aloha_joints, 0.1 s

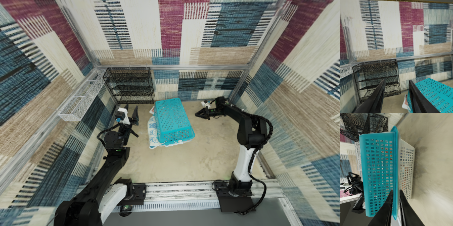R joints 0 122 92 -38 -65 16, 460 -155 145, 17 90 -39, 6 -41 -91, 15. L joints -5 58 28 53 8 4, 347 254 369, 91 -21 37, -17 -98 -12, 46. Camera -42 58 793, 63 -1 -78, -3 -100 -1
[-0.080, 1.020, 0.492, 0.928, 0.139, 0.073, 0.49, -0.006, 2.121, 1.612, -0.663, -1.140, 0.276, 0.16]

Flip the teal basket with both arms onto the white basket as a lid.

[-0.080, 1.020, 0.492, 0.928, 0.139, 0.073, 0.50, -0.004, 2.120, 1.611, -0.693, -1.150, 0.263, 0.17]
